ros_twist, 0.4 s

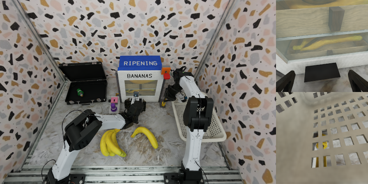R 465 -263 93, 11 34 -94, -96 27 -2, 36. L 454 -59 88, 94 -9 -32, -10 -99 -1, 95. Camera -60 -57 795, 64 -2 -77, -1 -100 1

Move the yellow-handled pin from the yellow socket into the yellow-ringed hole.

right_twist: {linear: {x: -0.001, y: 0.000, z: 0.001}, angular: {x: 0.00, y: 0.00, z: 0.00}}
right_gripper: {position: 0.036}
left_twist: {linear: {x: 0.000, y: 0.000, z: 0.000}, angular: {x: 0.00, y: 0.00, z: 0.00}}
left_gripper: {position: 0.095}
